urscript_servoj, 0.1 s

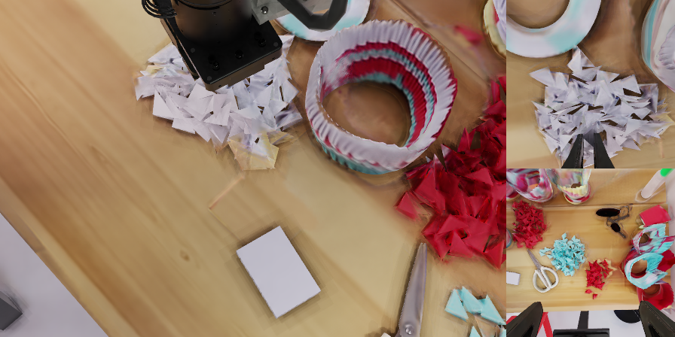R joints -13 77 98 -85 -6 -10, 271 -357 300, 44 0 -90, -3 -100 -1, 92. L joints -33 115 83 -54 -2 -18, 327 104 35, 7 -1 -100, -25 -97 -1, 11. Camera 118 -131 620, 26 24 -94, 73 -69 3
servoj([-0.2347, 1.3497, 1.7078, -1.4841, -0.1000, -0.1801]) # right
rq_move(0) # right
servoj([-0.5786, 2.0062, 1.4424, -0.9398, -0.0346, -0.3214]) # left
rq_move(224) # left

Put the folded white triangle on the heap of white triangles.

servoj([-0.5644, 1.9993, 1.4439, -0.9327, -0.0215, -0.3021]) # left
rq_move(240) # left
